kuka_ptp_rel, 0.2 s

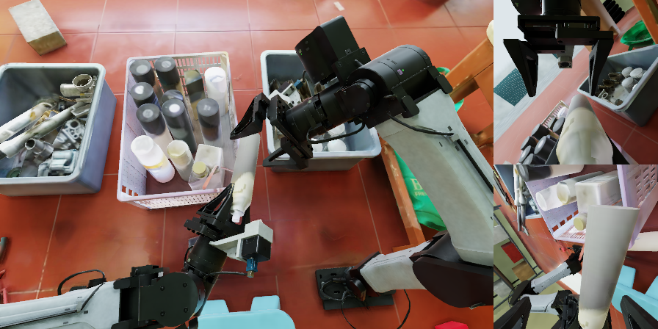R joints 29 95 109 -81 -42 55, 244 -41 322, -7 73 -68, -31 -66 -69, 88. L joints -85 70 36 35 -57 43, 169 -11 290, 88 -47 2, -34 -66 -66, 34. Camera 45 -1 717, 39 -6 -92, -6 -100 4

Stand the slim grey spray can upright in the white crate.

R: PTP_REL {A1 -2.95, A2 1.05, A3 5.59, A4 -6.84, A5 -0.41, A6 -6.13}
R: GRIP(88.0)
L: PTP_REL {A1 1.42, A2 -1.38, A3 2.09, A4 -6.55, A5 0.04, A6 -4.75}
L: GRIP(0.0)
